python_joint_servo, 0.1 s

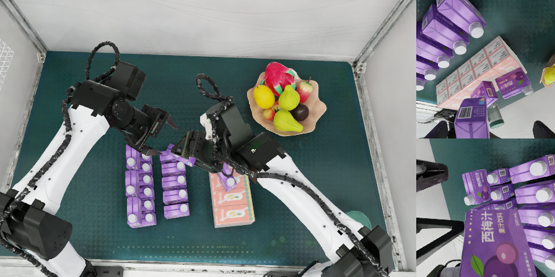R joints 37 96 83 -40 -30 59, 292 33 209, 12 72 -68, -13 -67 -73, 63. L joints -20 106 104 -75 29 -80, 338 86 202, 1 -53 -85, 83 -47 30, 72. Camera 40 -20 907, 39 0 -92, 3 -100 2
right.servo_j([0.654, 1.672, 1.457, -0.694, -0.523, 1.025])
right.gripper.move(0.063)
left.servo_j([-0.349, 1.857, 1.811, -1.305, 0.514, -1.396])
left.gripper.move(0.072)

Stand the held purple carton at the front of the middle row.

right.servo_j([0.662, 1.653, 1.465, -0.636, -0.463, 1.028])
right.gripper.move(0.058)
left.servo_j([-0.373, 1.845, 1.794, -1.282, 0.527, -1.419])
left.gripper.move(0.066)
